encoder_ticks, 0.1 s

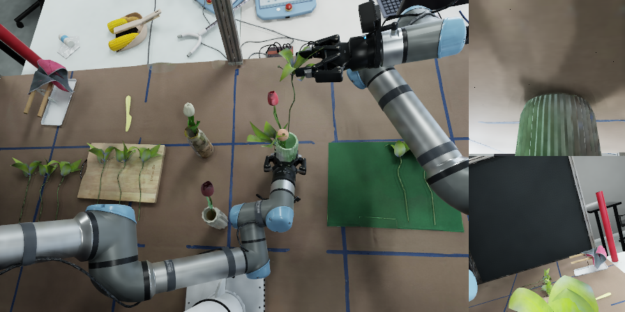R joints 72 -44 58 48 143 73, 616 -244 474, 2 98 -21, 96 -8 -27, 57. L joints -13 -170 -25 -139 -41 112, 539 -216 65, 86 -9 -50, 10 100 -1, 72. Camera 166 -193 1093, 33 15 -93, 3 -99 -15
2871,1547,2708,2591,3672,2876,57,1895,114,1759,465,1577,3322,72

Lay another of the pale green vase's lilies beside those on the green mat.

2900,1515,2751,2469,3720,2793,17,1895,114,1759,465,1577,3322,31
